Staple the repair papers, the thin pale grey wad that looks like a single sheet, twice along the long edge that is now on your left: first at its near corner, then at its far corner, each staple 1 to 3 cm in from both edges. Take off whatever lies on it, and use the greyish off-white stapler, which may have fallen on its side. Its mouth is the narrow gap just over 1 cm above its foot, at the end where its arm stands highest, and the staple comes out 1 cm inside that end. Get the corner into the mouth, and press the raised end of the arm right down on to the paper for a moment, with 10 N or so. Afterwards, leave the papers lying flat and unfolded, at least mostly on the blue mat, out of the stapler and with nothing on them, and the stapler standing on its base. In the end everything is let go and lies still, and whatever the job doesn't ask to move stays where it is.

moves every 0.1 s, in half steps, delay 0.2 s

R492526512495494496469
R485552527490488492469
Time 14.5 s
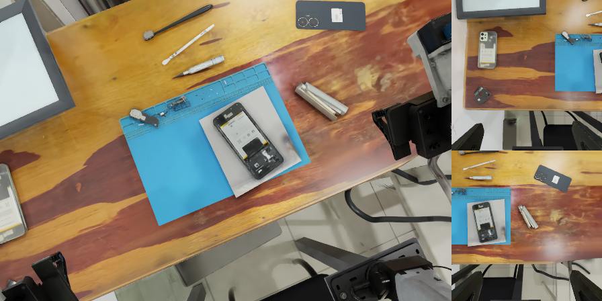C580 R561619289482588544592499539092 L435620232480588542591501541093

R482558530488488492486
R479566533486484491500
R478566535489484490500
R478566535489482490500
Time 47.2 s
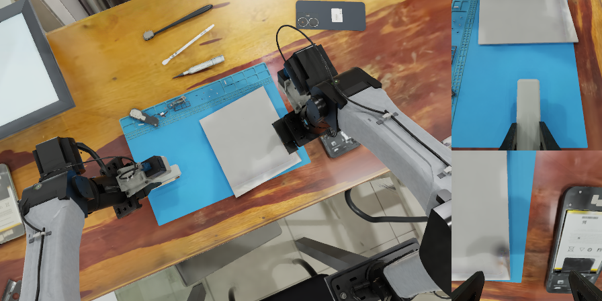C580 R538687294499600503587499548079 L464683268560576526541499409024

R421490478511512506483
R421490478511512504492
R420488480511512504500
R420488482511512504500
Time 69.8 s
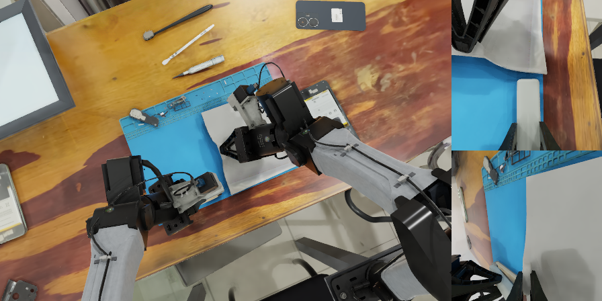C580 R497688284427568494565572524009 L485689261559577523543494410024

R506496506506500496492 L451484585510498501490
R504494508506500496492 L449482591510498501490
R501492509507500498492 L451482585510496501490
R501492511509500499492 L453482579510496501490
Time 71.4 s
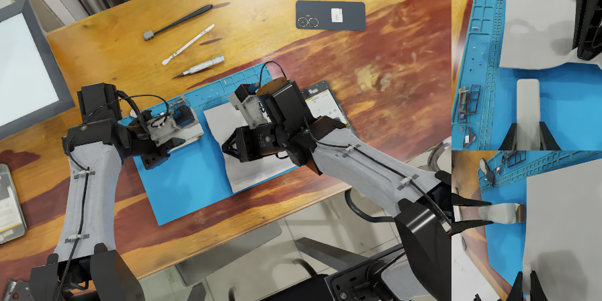C580 R498688284429570496567569526009 L475688291559577523541496409024

L475486513506496500490
L475486513506496500490
L475486513506496500490
L475486513508494501490
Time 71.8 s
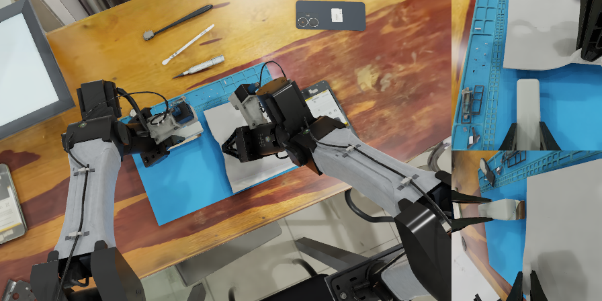C580 R498688284429570496567569526009 L475688292559577523541496409024

L480486510506496500490
L489488507
L498490506
L503490505
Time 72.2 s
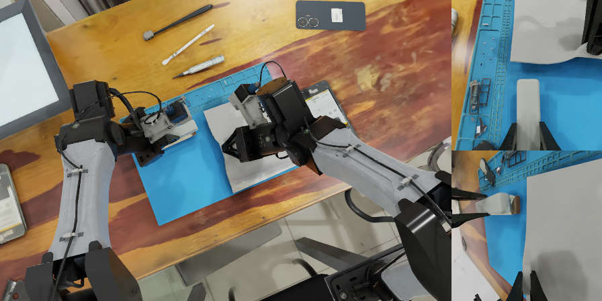C580 R498688284429570496567569526009 L472688293558577525543497410024

L503492503
L501492503
L501492503
L501492503
L502494501
L502494501
L502494501
L502496501
L502496501
L500496500
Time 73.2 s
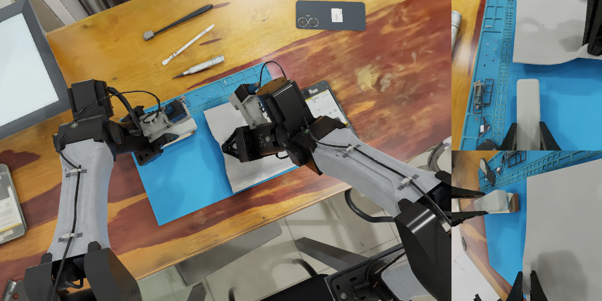C580 R498688284429570496567569526009 L472687293558577526543498410024

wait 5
L516498508
L532498517
L543500523
L553502524498502499490
L542504518
L535510516
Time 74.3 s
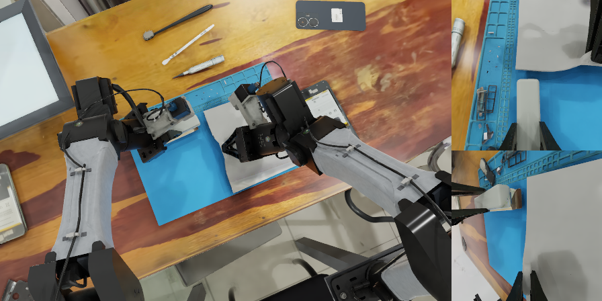C580 R498688284429570496567569526009 L475686296559576527542500409024

L527518513494498500490
L529522514494498500490
L530526512494500500490
L525530506491500501490
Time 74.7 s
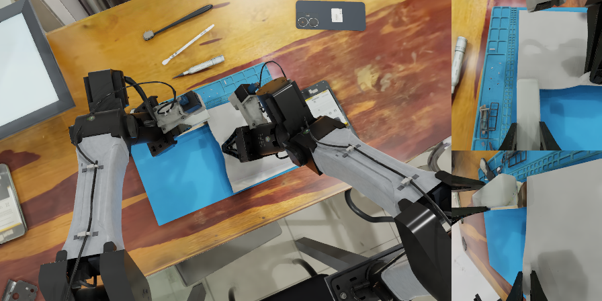C580 R498688284429570496567569526009 L479684298559576528541502409024

L525536506489500501490
L530542506489500501490
L532546504490500499490
L533544502490502499490
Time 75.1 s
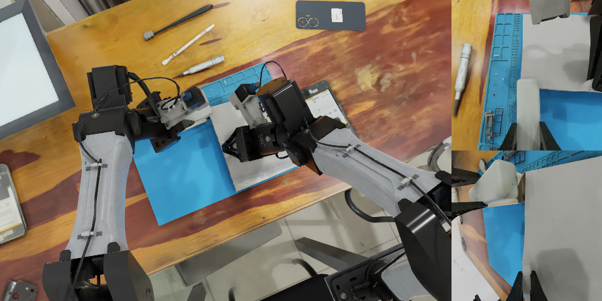C580 R498688284429571496568569525009 L480683300559576529542503409024

R497498497 L532542500490502499490
R495498496 L528540497490502499490
R496498494 L530538497491502497490
R495498496 L530538497491502497490
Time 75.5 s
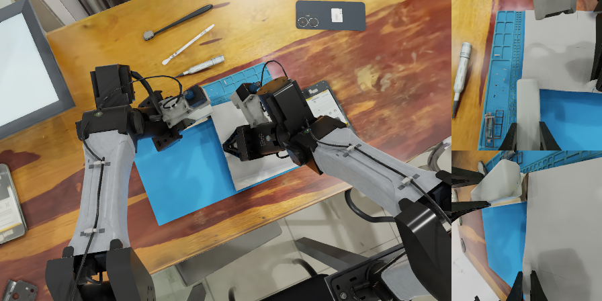C580 R499688285430571497568569525009 L481684301558576529542503410024

R495498496 L530538497491502497490
R495498496 L527532496491504497490
R495498496 L525514495495504496490
R497498497 L515498499
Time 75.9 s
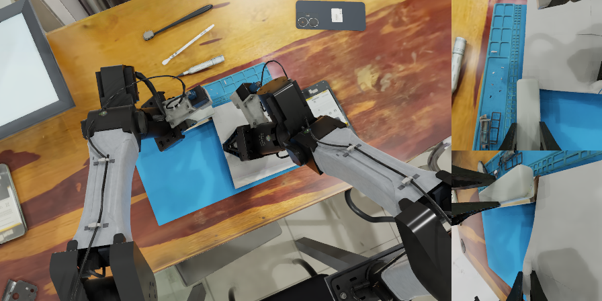C580 R499688285430571497568569525009 L482688301557577527543501410024

L510500495
L510500495
L510500495
L510500495
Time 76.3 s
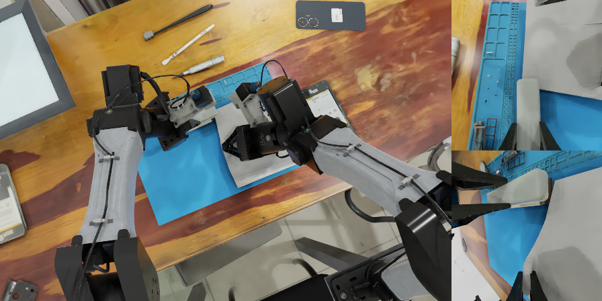C580 R498688285429570497568569525009 L483689301557578527542500409024

L509500497
L509500497
L509500497
L508500496
L508500496
L508500496
L491498489
L477498482
L465496478
L465496480
L458496482
R503504503 L454498481
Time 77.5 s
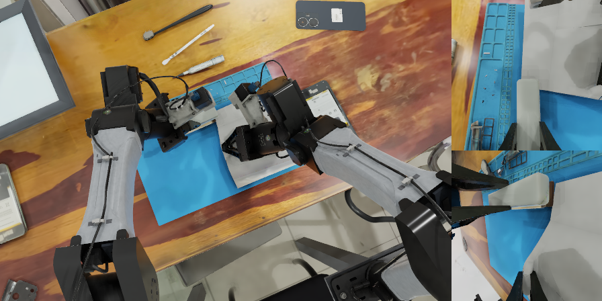C580 R498688285429570496567570526009 L483688300559577525541499409024

R503504503 L447498481
R504504506 L446498480
R506506506 L445496482503496505490
R506506508 L444496484503496505490
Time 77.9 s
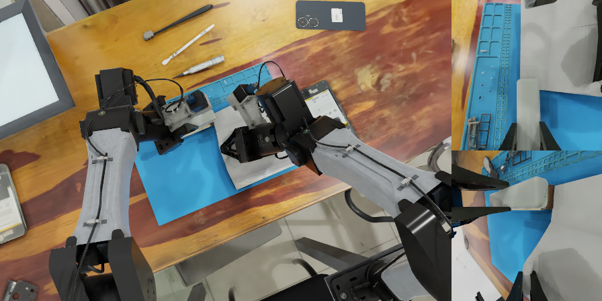C580 R497687284428569495566571526009 L482688298561575524539497408024

R506506508 L440494483502494507490
R506506506 L440496483501494509490
R506504506 L444496484501494509490
R506504506 L446496484501494509490
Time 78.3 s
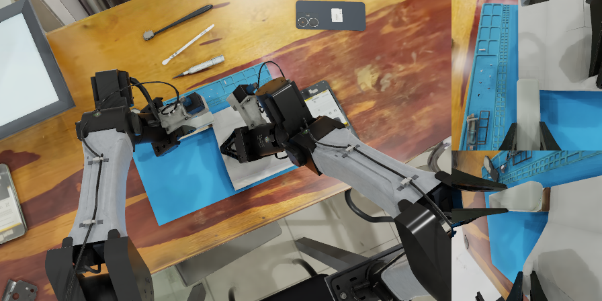C580 R497687284428569495566570526009 L481688298563574524538497408024

R504504506 L447496487501492511490
R504504506 L447498487501492511490
R504504506 L447498487501492511490
R505504504 L446498486499492510490
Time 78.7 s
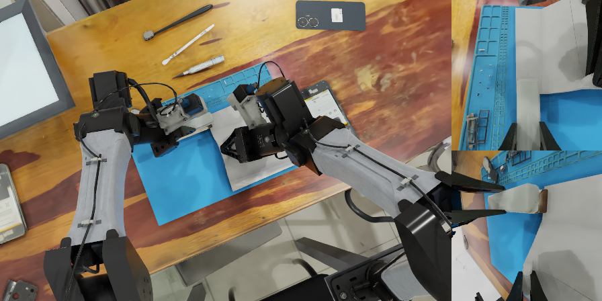C580 R498687284428569495566570526009 L481688297564573524538497407024

R503504503 L451498490500492513490
R502504501 L460498495500494513490
L477496499501498511490
L491494501502500507490
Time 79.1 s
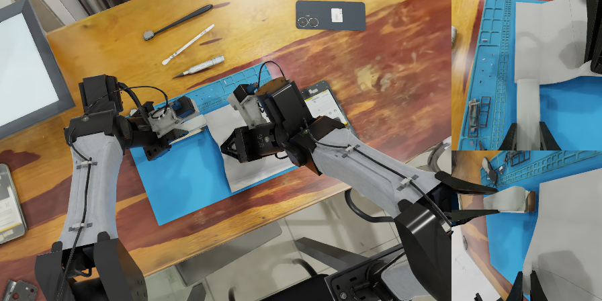C580 R498688284429570495567570526009 L476688296562574525540496409024

L496492505
L499492504
L501494504
L501494503
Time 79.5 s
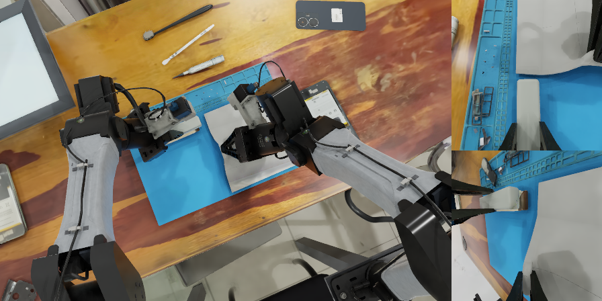C580 R498688284429570496567570526009 L474688295559577525541498409024

L503494503
L503496503
L503496503
L503496503
L503496503
L503496503
L501496503
L501496503
L501496503
L501496503
L501496503
R506502502 L501496503
R509502503 L501496503
R513502504 L501496503
R517502506 L501496503
R515502505 L501496503
R511500499
R508500496
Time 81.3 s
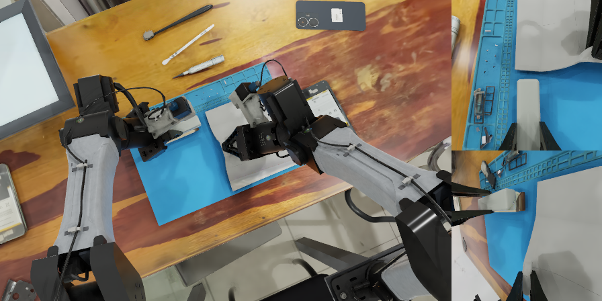C580 R499688285429570497567569526009 L474688295559577525541499409024

R508500496
R508500496
R508500496
R505500497
hold
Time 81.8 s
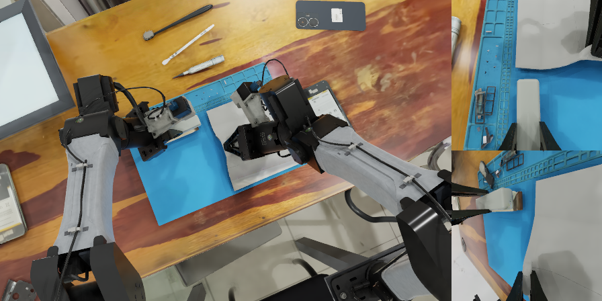C580 R499688285429570496567569526009 L474688296559577525541499409024

hold
hold
hold
R503494499
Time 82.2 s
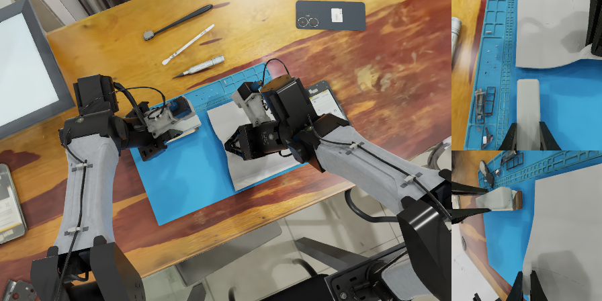C580 R500688285429570496567570526009 L474688296559577525541499409024

R504488499
R505482504
R502474507
R497472509505500504492
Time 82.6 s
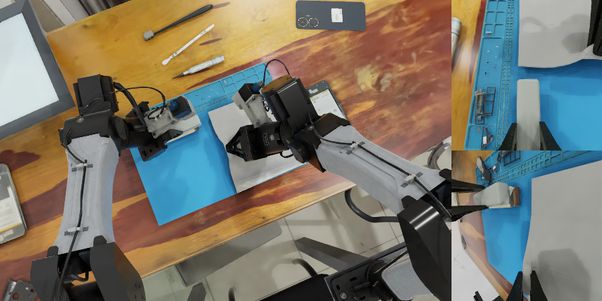C580 R501688284430571494568569525009 L474688296559577525541499409024

R494472513507500504492
R492476512507500504492
R492476512507500504492
R492476512507502504492
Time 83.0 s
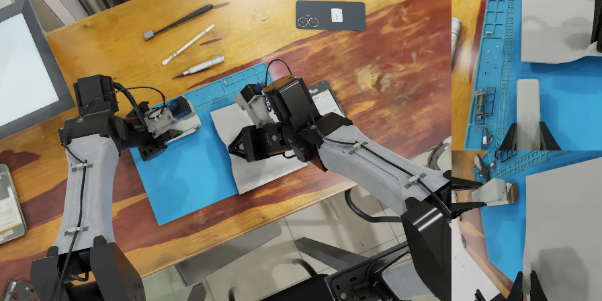C580 R502688284430571493568569524009 L474688296559577525541499409024

R492476512507502504492
R492480512505502504492
R494486511
R495492509
R495492509
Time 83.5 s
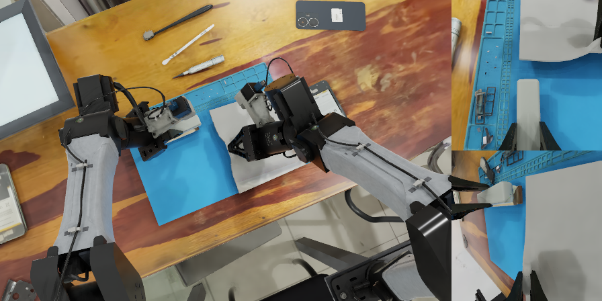C580 R501686284429571494567569525009 L474688296559577525541499409024

R495492509
R496494507
R499498504
hold
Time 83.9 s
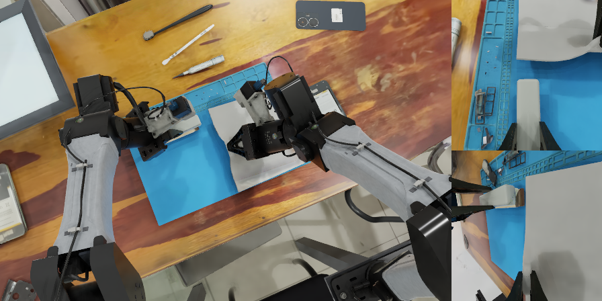C580 R501686285429570495567570525009 L474688296559577525541499409024

hold
hold
R500506500
R500512500
R503518499
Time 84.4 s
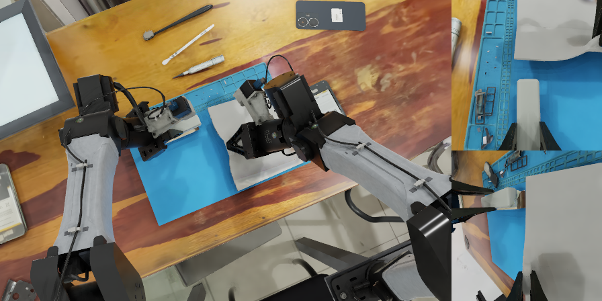C580 R501685285429570496567570526009 L474688296559577525541499409024

R504526495
R504526493
R508528490497498495492
R508530490497498495492
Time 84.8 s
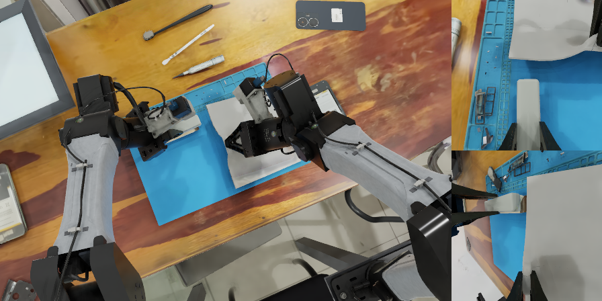C580 R500684287427569497566571526009 L474688296559577525541499409024

R508530490497498495492
R508530490497496495492
R508530490497496495492
R508530490497496495492
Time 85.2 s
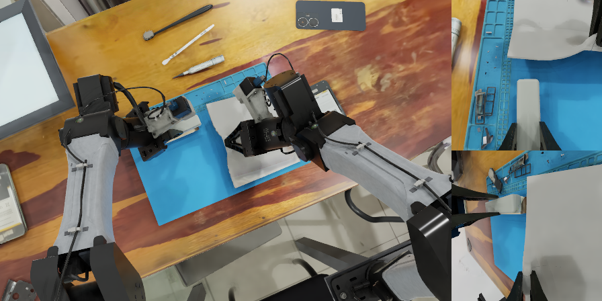C580 R500684287427569497566571525009 L474688296559577525541499409024

R508526490497498495492
R508518490
R506512494
R504508495
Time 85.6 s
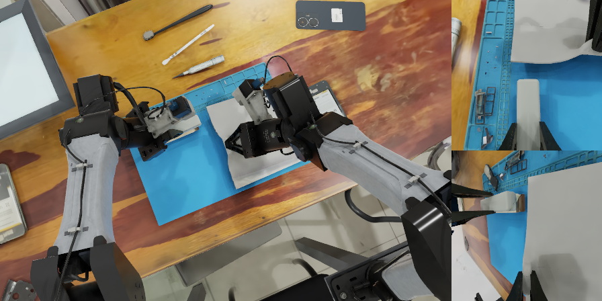C580 R500686286428569496566570527009 L474688296559577525541499409024

R503506497
R503504497
R501502496
hold
